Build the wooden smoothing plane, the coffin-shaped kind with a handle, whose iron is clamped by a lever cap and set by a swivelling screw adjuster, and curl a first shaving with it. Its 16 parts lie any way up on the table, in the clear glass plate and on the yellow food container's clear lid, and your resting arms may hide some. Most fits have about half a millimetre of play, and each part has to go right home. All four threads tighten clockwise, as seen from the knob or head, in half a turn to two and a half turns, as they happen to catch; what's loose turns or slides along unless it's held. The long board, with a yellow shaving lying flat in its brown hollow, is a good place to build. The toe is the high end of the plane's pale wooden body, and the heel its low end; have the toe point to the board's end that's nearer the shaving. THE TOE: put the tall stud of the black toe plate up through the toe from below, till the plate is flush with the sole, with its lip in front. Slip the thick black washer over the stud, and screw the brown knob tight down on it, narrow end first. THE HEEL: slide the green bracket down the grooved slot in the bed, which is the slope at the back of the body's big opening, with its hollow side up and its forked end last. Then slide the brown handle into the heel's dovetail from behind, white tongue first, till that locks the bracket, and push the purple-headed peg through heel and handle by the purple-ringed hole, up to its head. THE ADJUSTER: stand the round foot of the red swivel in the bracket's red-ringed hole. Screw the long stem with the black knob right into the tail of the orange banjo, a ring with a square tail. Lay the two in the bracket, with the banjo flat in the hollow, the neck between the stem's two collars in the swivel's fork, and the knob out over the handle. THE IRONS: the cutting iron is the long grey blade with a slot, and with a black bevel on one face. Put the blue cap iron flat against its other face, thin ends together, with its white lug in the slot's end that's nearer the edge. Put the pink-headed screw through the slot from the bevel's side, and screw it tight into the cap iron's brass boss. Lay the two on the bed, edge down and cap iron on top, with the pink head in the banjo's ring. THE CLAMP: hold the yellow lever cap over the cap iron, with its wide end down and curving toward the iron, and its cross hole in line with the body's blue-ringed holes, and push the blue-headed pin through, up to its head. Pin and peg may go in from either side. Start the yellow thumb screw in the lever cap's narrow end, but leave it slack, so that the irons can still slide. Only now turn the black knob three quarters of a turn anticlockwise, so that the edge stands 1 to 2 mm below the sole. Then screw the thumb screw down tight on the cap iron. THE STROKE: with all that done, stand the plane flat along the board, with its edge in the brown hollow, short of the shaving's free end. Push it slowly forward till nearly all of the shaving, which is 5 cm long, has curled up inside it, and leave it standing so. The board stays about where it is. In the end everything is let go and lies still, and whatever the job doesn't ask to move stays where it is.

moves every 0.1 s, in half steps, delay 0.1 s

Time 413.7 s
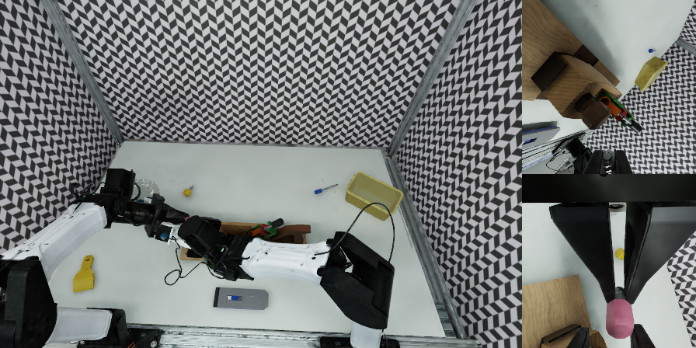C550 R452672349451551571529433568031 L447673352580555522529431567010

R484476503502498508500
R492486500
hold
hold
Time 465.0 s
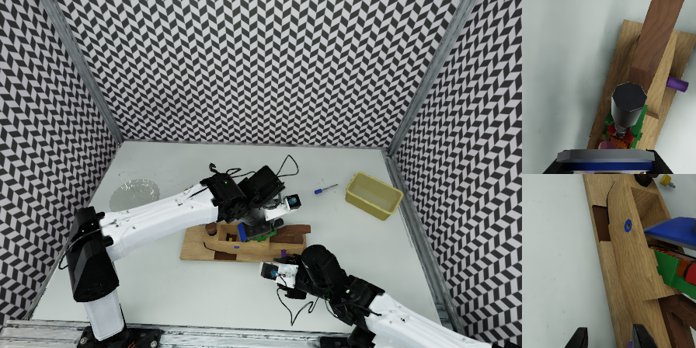C550 R508686323436560548525457587033 L501669348527590534525528407052

L500494496
L496498498
L492504500
L488508499
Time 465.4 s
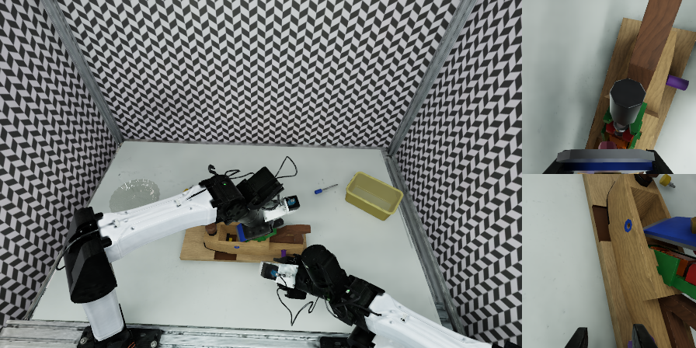C550 R508686323436560548525457587033 L501670348527590535525528407052

L486512501
L486514499492510498490
L488512499484520499490
L488512499478528499490
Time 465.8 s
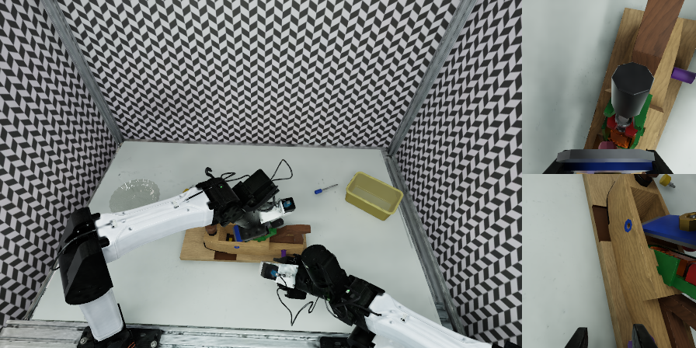C550 R508686323436560548525457587033 L498672349528590532523527406052

L488514495472534499490
L490516492472538501490
L494520494470538501490
L496526494470538503490
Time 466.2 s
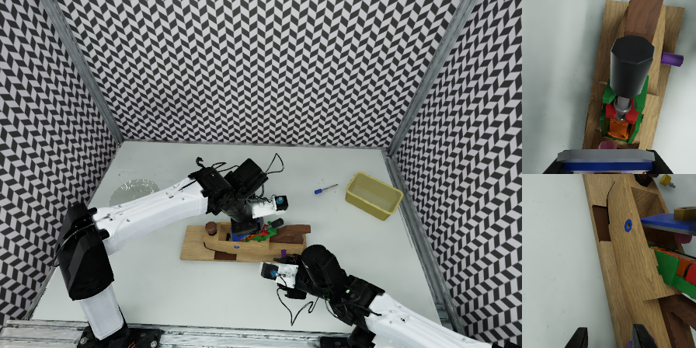C550 R508686323436560548525457587033 L495673349532593517510514402052

L496528494472536503490
L496522494476532503490
L496520496484522501490
L496520496490514500490
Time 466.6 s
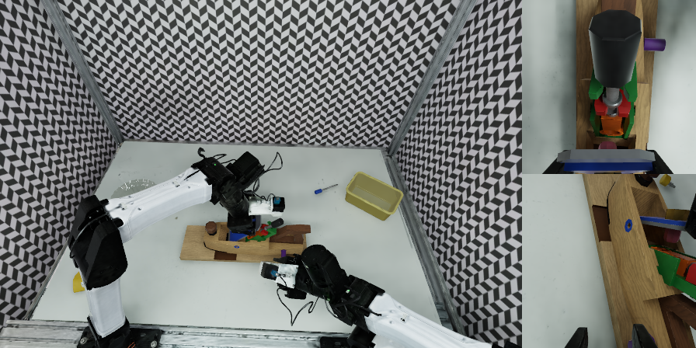C550 R508686323436560548525457587033 L493676349532595502497504400052

L498522498494510500490
L498522498494506500490
L500520500494506500490
L500518500494504500490
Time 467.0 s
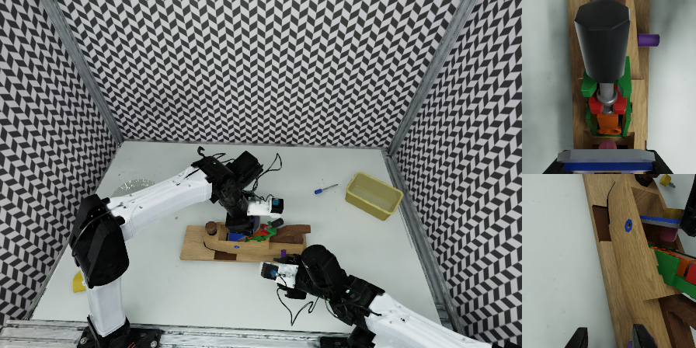C550 R508686323436560548525457587033 L493677349532595501494503400052

L502516500
L502516500
L502516500
L502516500
L502514500
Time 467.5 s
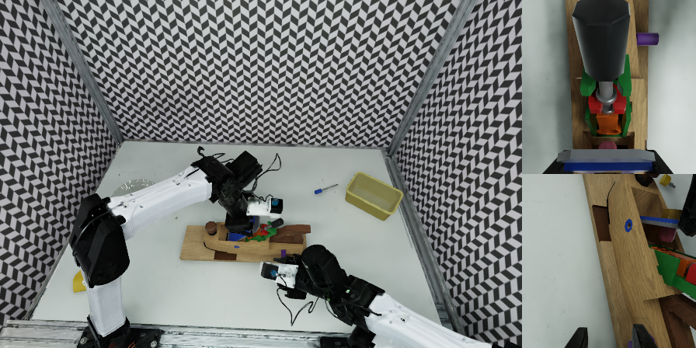C550 R508686323436560548525457587033 L493678349532595499493502400052

L502506500
hold
hold
hold
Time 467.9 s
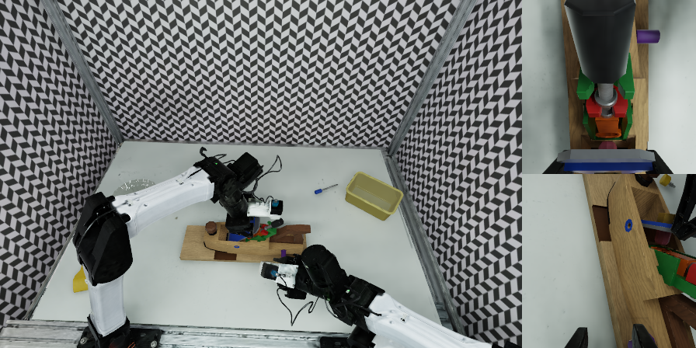C550 R508686323436560548525457587033 L493679349531595498492501400052

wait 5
L504496498
L506494498
L508496498
L512498497
L514500497
L514502497
L512500497
L510498498
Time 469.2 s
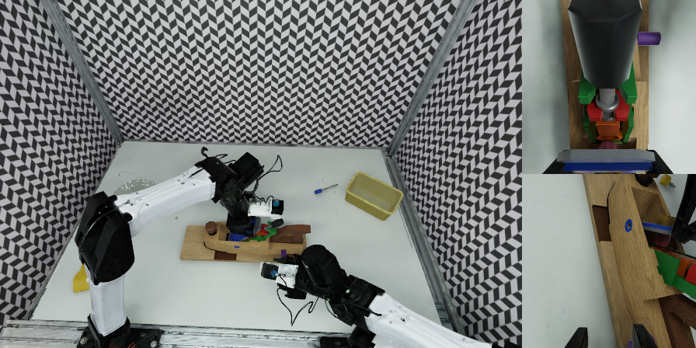C550 R508686323436560548525457587033 L493680349531595498493500400052

L510496498
L510496498
L508496498
L508496498
L508496498
L504498500
hold
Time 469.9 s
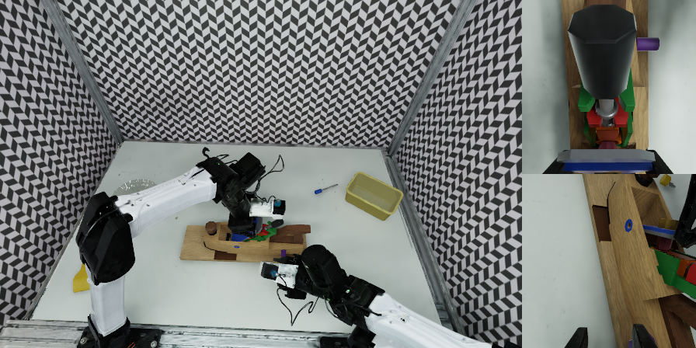C550 R508686323436560548525457587033 L495679349532595498492501400052

L496502500
L496502500
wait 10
L494504500
L492506502
L496508500
L500510498498502500490
L502512498
L504514500
L506516498
L508514498
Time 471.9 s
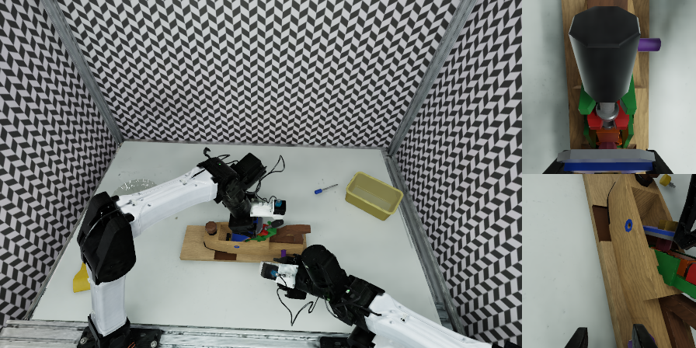C550 R508686323436560548525457587033 L495680349531595498493500400052

L508510498
L508508498
L508508498
L508508498
L506508498
L504506498
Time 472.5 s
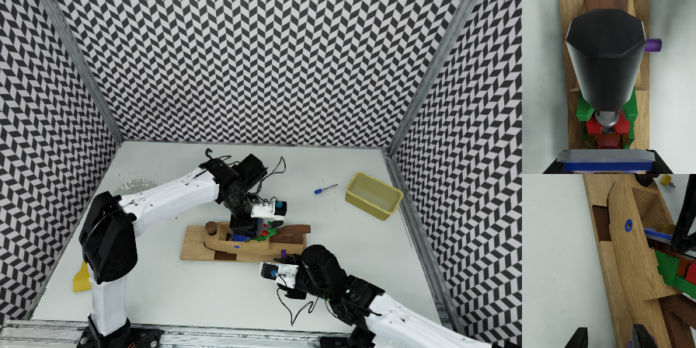C550 R508686323436560548525457587033 L496681349531595498492500400052

L504506500
L502504500
L500504500
hold
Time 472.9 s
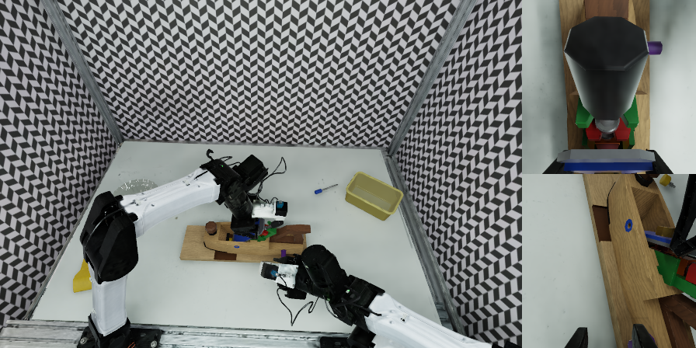C550 R508686323436560548525457587033 L496681349532595498492500400052

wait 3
L500504498
L504506498
L506508498
L508510498
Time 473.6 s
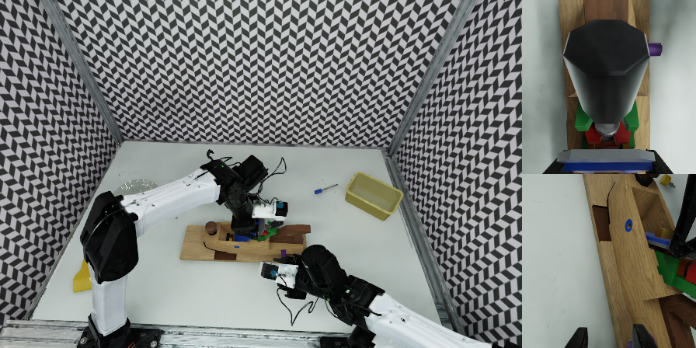C550 R508686323436560548525457587033 L497682349533595498492500400052

L506508498
L504506498
hold
hold
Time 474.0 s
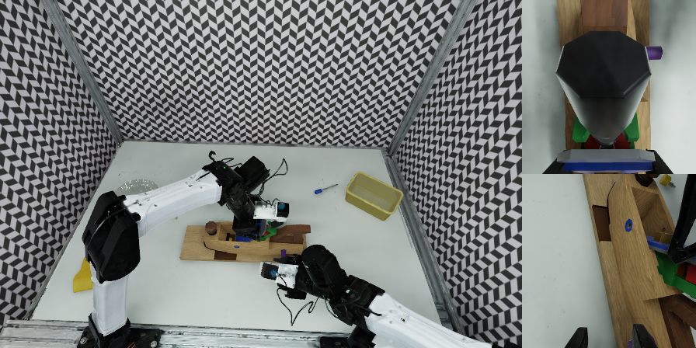C550 R508686323436560548525457587033 L497682349533594497492500400052

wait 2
L500502500500498502517
L500502500500498500517
L500502500500498500516
hold
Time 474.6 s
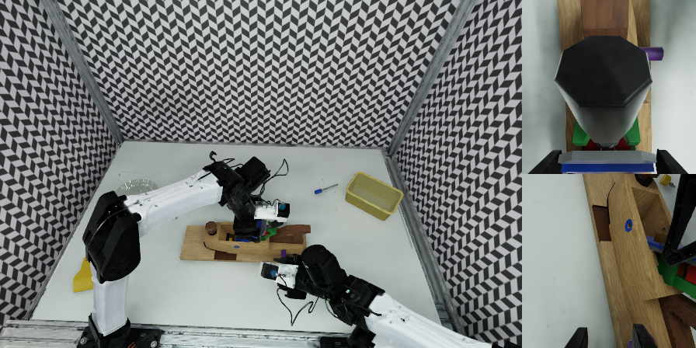C550 R508686323436560548525457587033 L498682349533594498492501400068

L496502496
L496502496
L496502496
L498500498
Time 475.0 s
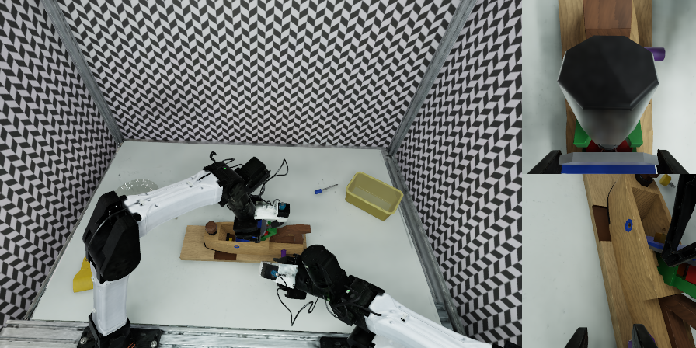C550 R508686323436560548525457587033 L498683349533595498493501400068

hold
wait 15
L494488500
L490480502
R496476506498502500500 L478454507
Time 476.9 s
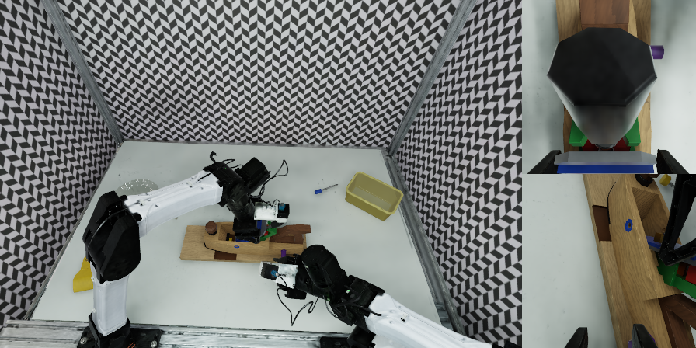C550 R508686323436560548525457587033 L497683348531595497493499400068

R495454512496504500500 L469430513502496500500
R493426526492512502500 L451426530504488500500
R496410536490520502500 L432436543504480500500
R502416538484526501500 L416452550502474504500
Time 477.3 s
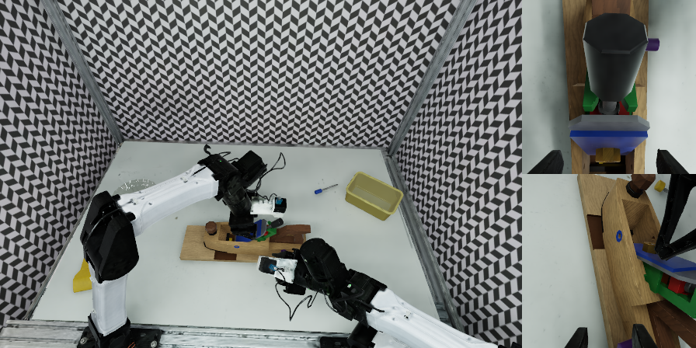C550 R505677325436559548526458587033 L492676351530595498497499400068

R512436538478532499500 L412466550500472506500
R520452537476536497500 L414474546500470506500
R522460537476540497500 L414474544500470504500
R521476525482530497500 L439474529502478502500
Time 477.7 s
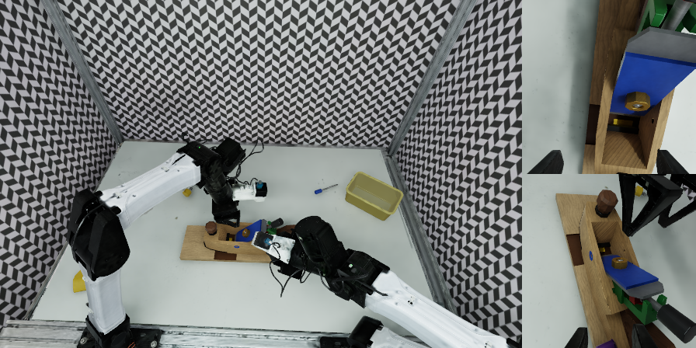C550 R505666331442564551537465586033 L479674359527596501512497401068

R521478527482532499500 L437480525500478502500
R521478531482534499500 L429484523498474504500
R520468539482538501500 L415488528498470506500
R515472531488532501500 L429490521498476504500
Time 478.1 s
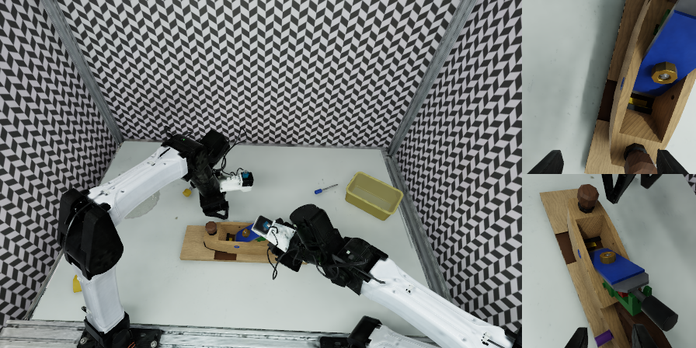C550 R506663334449569552547472584033 L469673364525597503524497403068

R519476531488534501500 L429490517498476506500
R519480533486536501500 L425492513498474506500
R520476541484540501500 L413494514496468506500
R522474545486542503500 L399494514496464506482
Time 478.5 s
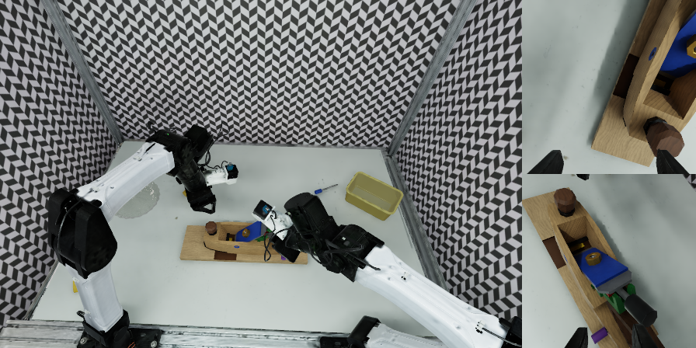C550 R507660338456572553558478578033 L458673367521598504537496407068

R524476543486544503500 L398492512496464506482
R524478541486544501500 L404494508496466506490
R524480543488544501500 L406494502496466506500
R526482545488546501500 L404496498496466508500
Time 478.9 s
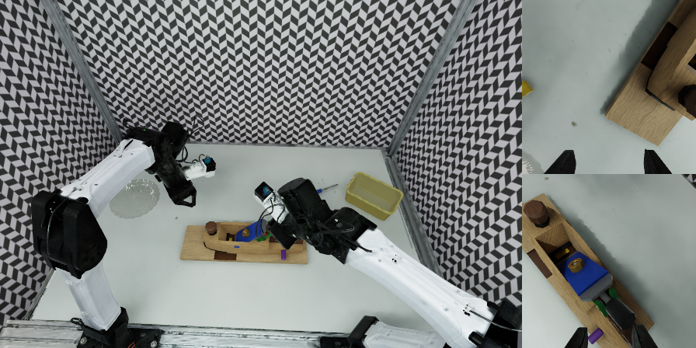C550 R508656344464575555571483569033 L443673370518598506553495416050

R528486543488546501500 L406498494496466508500
R528488543490546500500 L405498490494466508500
R528490543490548500500 L405498486494464506500
R528490543492546500500 L411498486494466506500
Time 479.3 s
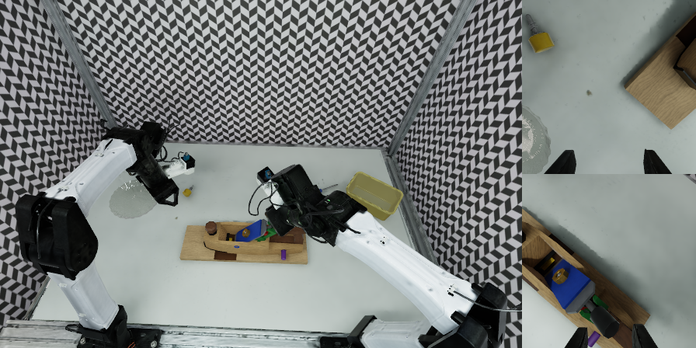C550 R510655350474579556582487555033 L428673370513599505568495427050

R528492545494546500500 L409498480494466506500
R530492545494548498500 L411500476494466506500
R530494543494546498500 L415500474494466506500
R530496545496548498500 L415502470494466506500
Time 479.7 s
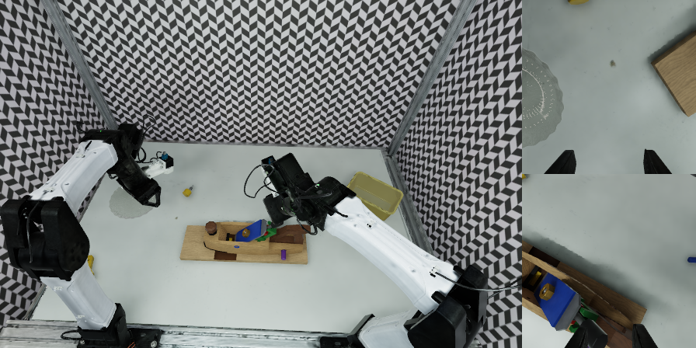C550 R511654356484581557591490540033 L414674368510599505580495440050

R532498545496550498500 L414502466494464506500
R532498543498546498500 L420502465494466506500
R534500545500548498500 L420502461494466506500
R536502544500550496500 L422504457492464506500
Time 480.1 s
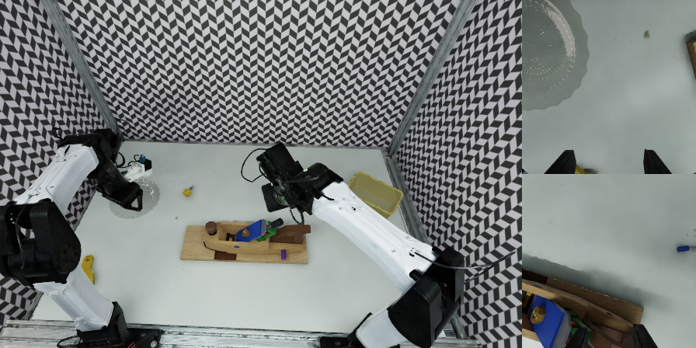C550 R513655362495582556597491522033 L401675364507600503589495455050

R534502543500546496500 L428504457492468506500
R534504545502548496500 L428506453492466506500
R538508542502550496500 L428508447492464506500
R538506540504546494500 L436506449492466504500
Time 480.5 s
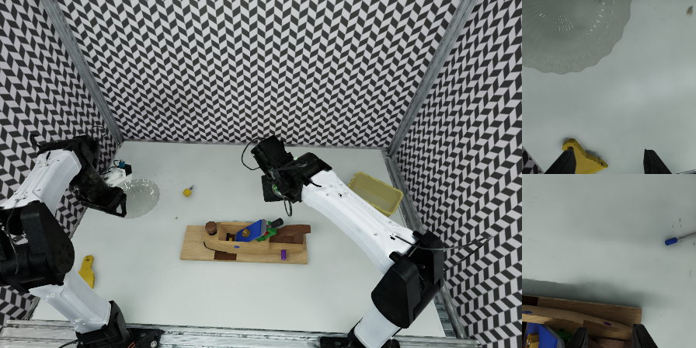C550 R515656368506583555600491503033 L390678358505600500596495472050

R538510542504548494500 L436508447494466504500
R540512542506550494500 L435512443492464506500
R538510540506546494500 L443514444492468504500
R540514540508548492500 L444518446494466506500
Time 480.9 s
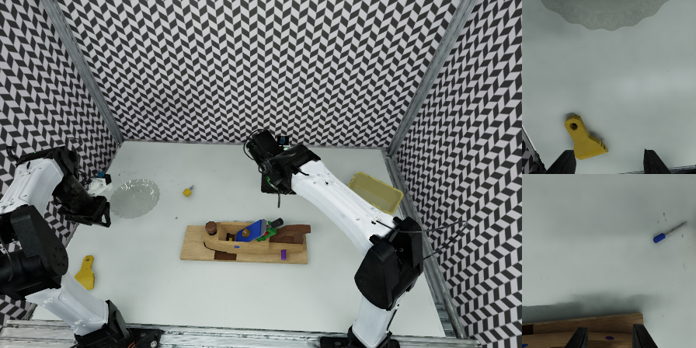C550 R517659374516583554598491484033 L380680349504600495599495490050

R542514540508548490500 L443524444494466506500
R542514538510546490500 L447526444494468506500
R544518536510546490500 L454538448496470506500
R546518534510546490500 L460552454496472506500
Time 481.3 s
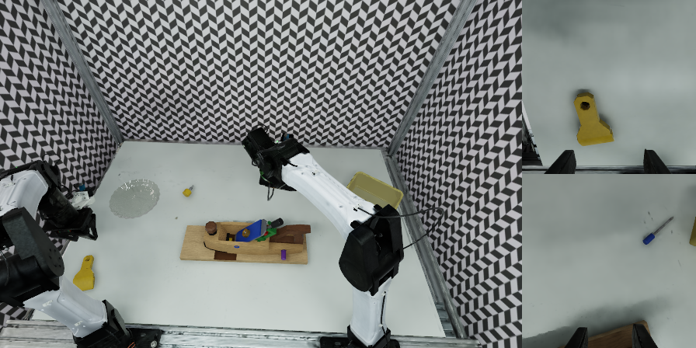C550 R519662379527581552593490466033 L373685340505600491600496507050

R546518536512544489500 L464560454498474506500
R550526542515550487500 L471562469500482508500
R554534544517554485500 L477562483502488508500
R556544550519558483500 L484540497504494508500
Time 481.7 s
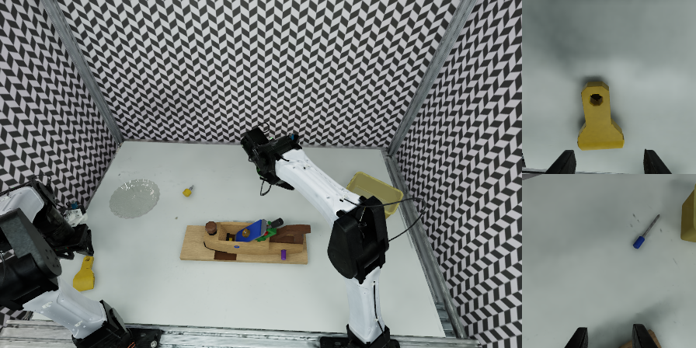C550 R522667385538578549585492447033 L371695333506599488599496517050

R560550547521560481500 L484520503504496508500
R564556543525560481500 L484508505504496506500
R566558539527558479500 L488504499
R567562531529554477500 L492504494
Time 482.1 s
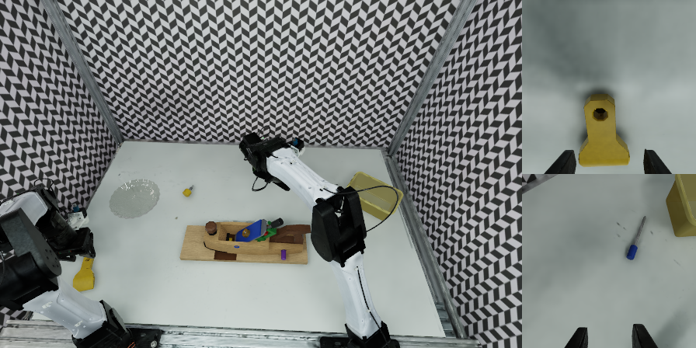C550 R527678392554572543567494426033 L369697334503600491599498517050

R565564529529548477500 L494504492
R561556521525540477500 L494504494
R559554517523532479500 L496502496
R557550516521526481500
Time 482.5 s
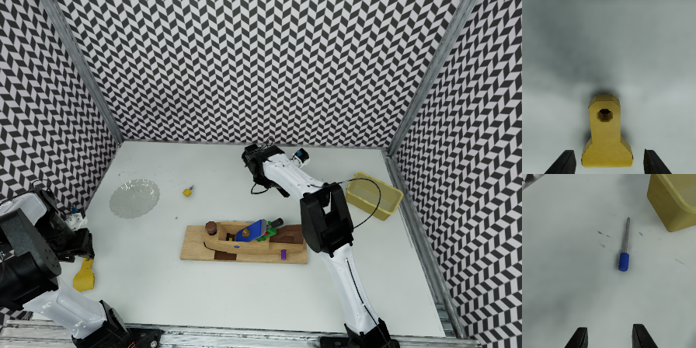C550 R533689395566565537551497414033 L369698334503600491598499518050

R553548512517522481500
R550550508513518481500
R544548504509514482500
R544540500505510484500
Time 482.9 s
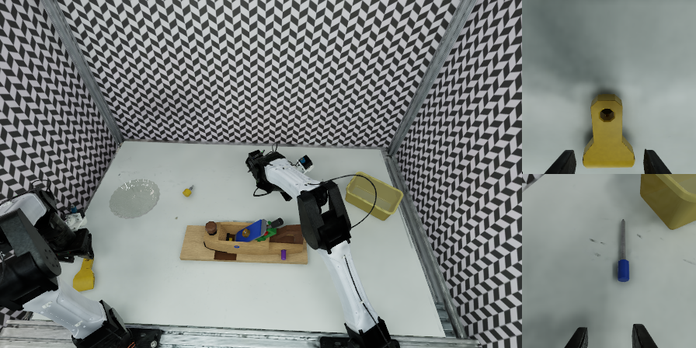C550 R538696397570561537544503410033 L368698333503600491598499519050

R540528502503508484500
R540522502501506486500
R538518502501506486500
R538522498499504484500
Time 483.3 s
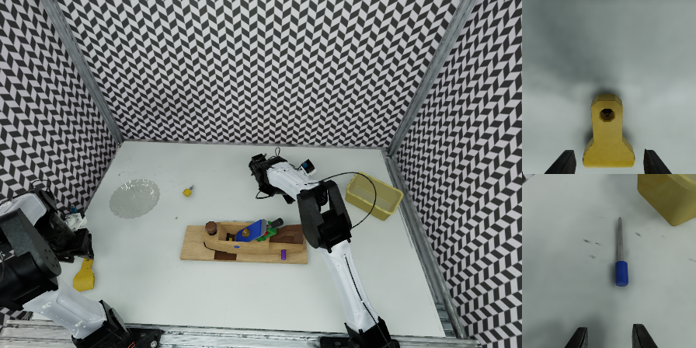C550 R540699398571560536542505410033 L368698333503600491598499519050

R538518498499504484500
R538518498497504484500
R534510499497504484500
R530506499497502484500
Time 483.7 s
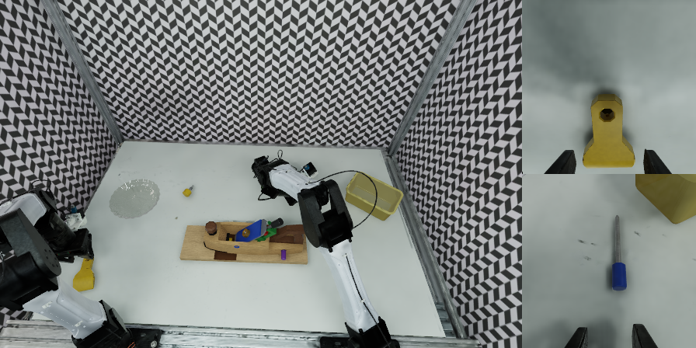C550 R542702398571560537541506409033 L368698333503600491598499519050

R528506495495502484500
R526508493495502484500
R526506493493502484500
R526504493493502484500
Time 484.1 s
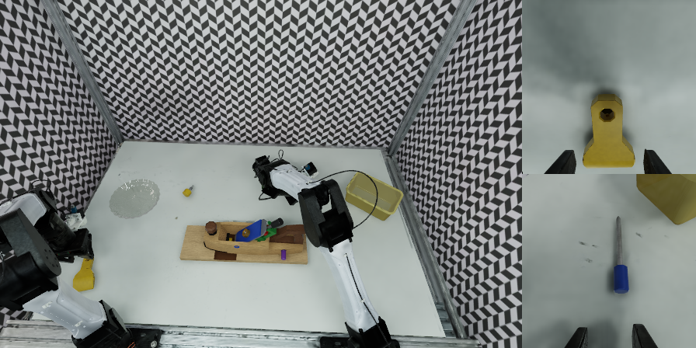C550 R542702399572559537541507409033 L368698333503600491598499519050

R524506493493502484500
R518506491493502488500
R510504494496500492500
R504498496
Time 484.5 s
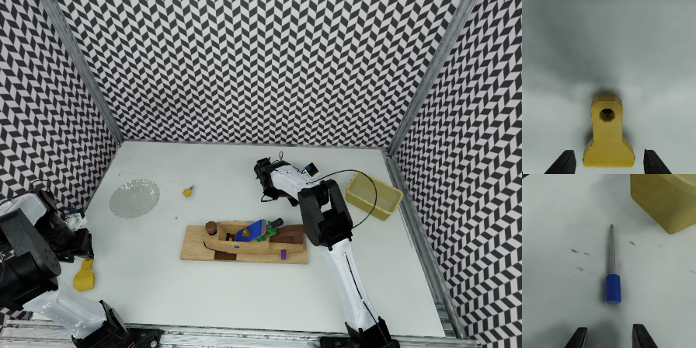C550 R545703398576555535541502409033 L368698333503600491598499519050

hold
hold
R498496500
R498496500
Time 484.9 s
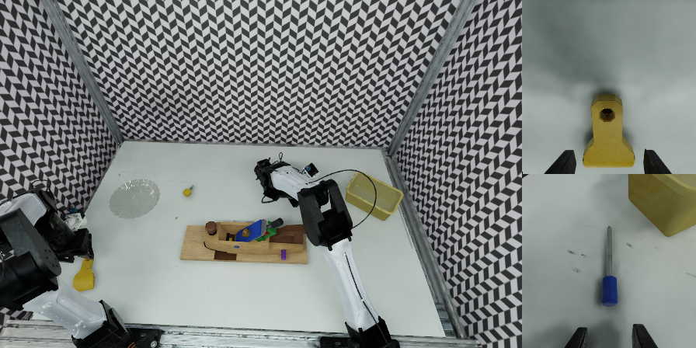C550 R546703397576555535541500409033 L368698333503600491598499519050

hold
R498496502
R498496502
R498496502
R498496502
R498496502
R498496502
R498496502
R498496502
R498496502
R498496502
R512502507 L502514496
R527506513 L502528490498498500500
R527506513 L500526492
R523504513 L494520500
R513498513506498504500 L490516508
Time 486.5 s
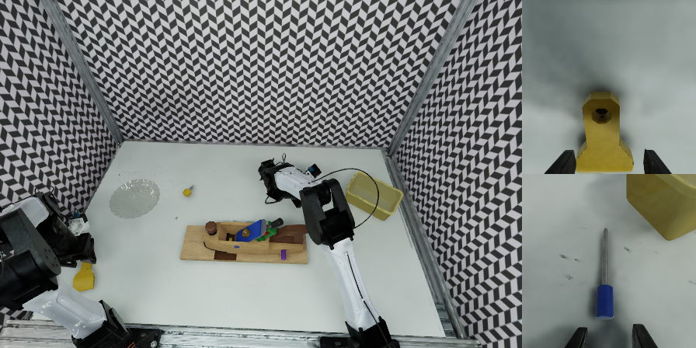C550 R550705398577555533540499409033 L370701331504599489598498519050

R507500512506498504500 L492520506
R508500510504498504500 L494522504
R511498514506500504500 L494522504
R513500511 L492520506
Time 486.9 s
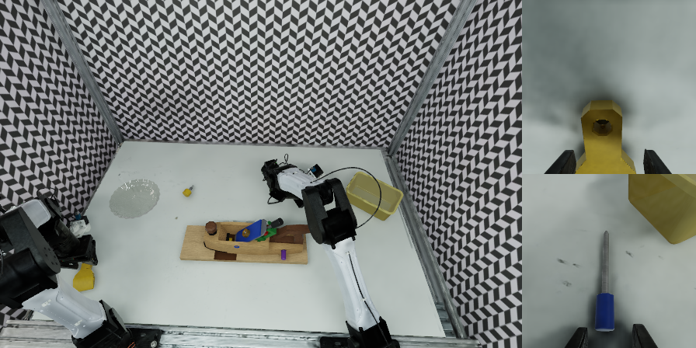C550 R551706399576555534541500409033 L370704331504599489598498519050

R508498510 L492514506
R506498510 L492514504
R508500510 L494516504
R506500508 L494514504
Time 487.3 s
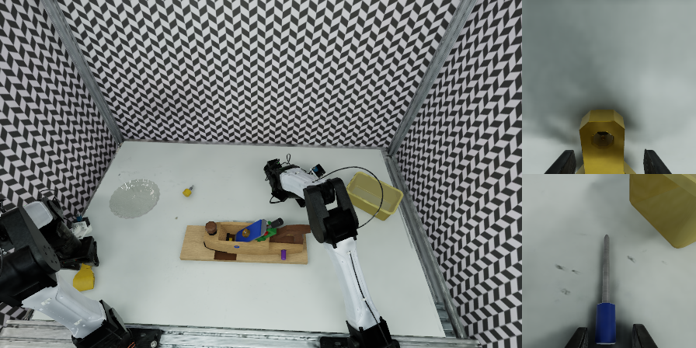C550 R553707400576555535541500409033 L369706331504599489598498519050

R510502508 L494510504
R510504510 L494504506
R506502508 L494502504
R504502506 L494502504
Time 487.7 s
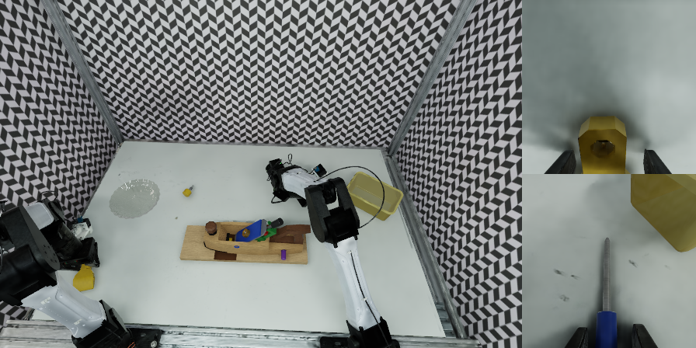C550 R554707401576554535541500409033 L369707331503599490598499519050

L496502502
hold
hold
R500502500500500502466 L500500500500500500460
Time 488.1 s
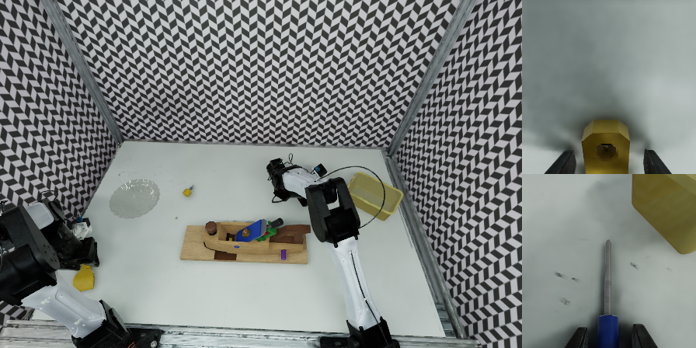C550 R554707401576554535541501409033 L369708332503599490598499519050

R500502500500500502466 L500500500500500500460
R500502500500500502487 L500500500500500500470
R500502498500500502488 L500500500500500500475
R500502498500500502488 L500500500500500500475
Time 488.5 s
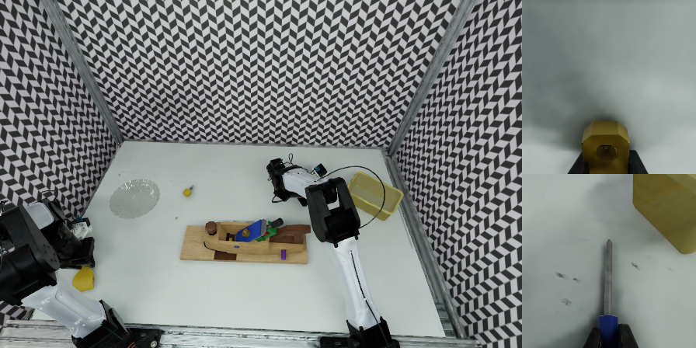C550 R554707402576554536541502409013 L369708332503599490598499519026

L500500500500500500475
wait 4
R500492500
R500482500
R498452502 L500490500
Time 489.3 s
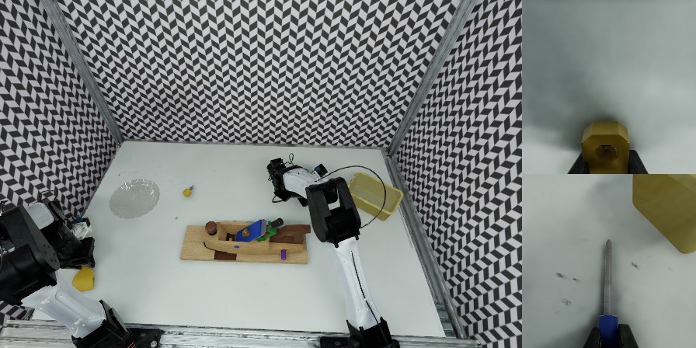C550 R554707401576555536541502409013 L369708332503599490598499519026

R498422502 L502482498
R484382509504496500490 L500452500
R471352517508494500490 L500424500
R446346510510490500490 L503386518504504502490
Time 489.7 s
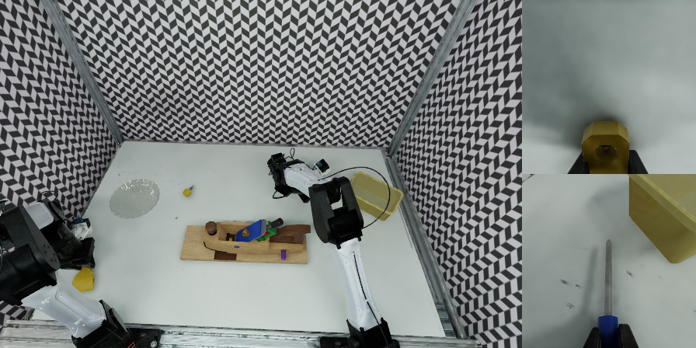C550 R554696402575556536542502409013 L369705331504599488598498519026

R432354499510488498490 L509362530510508504490
R403384476510480498490 L534368551516518503490
R388404465512478497490 L561386567520528499490
R394426461514480499490 L575418567520530497490
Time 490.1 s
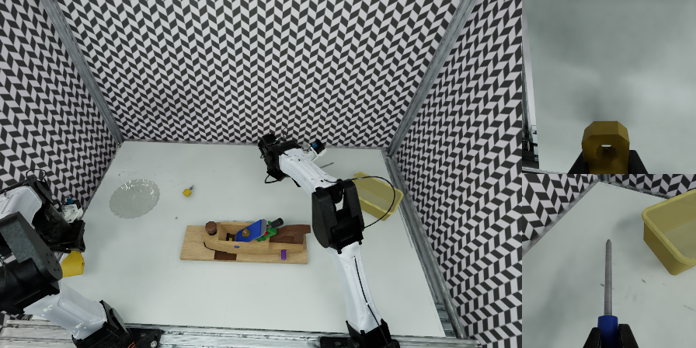C550 R541678402569556545550508414013 L370687340498600496599502512026

R408440464516484499490 L575438565522528495490
R421450469518486501490 L569446561524524495490
R424458465520486501490 L569448565528524495490
R422464461522486501490 L569446569532524495490
